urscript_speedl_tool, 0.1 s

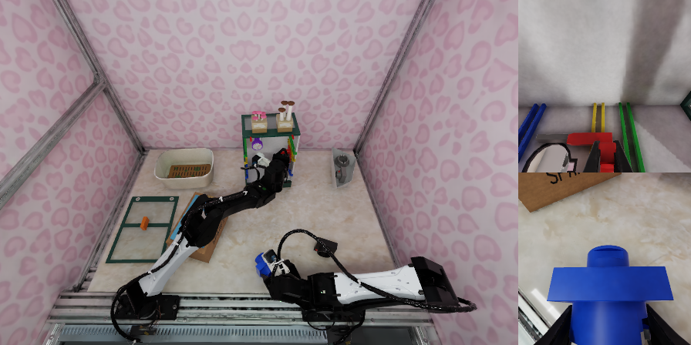R 44 819 249, -47 66 58, 77 -2 64, 62. L 105 681 685, 24 1 97, 1 -100 0, 13. Camera 880, 0 77 64, 100 0 0

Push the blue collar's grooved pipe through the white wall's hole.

speedl(in_tool([-0.001, 0.003, 0.004, -0.02, 0.02, 0.03]), a=5) # right
rq_move(196) # right
speedl(in_tool([0.000, 0.000, 0.000, 0.00, 0.00, 0.00]), a=5) # left
rq_move(255) # left
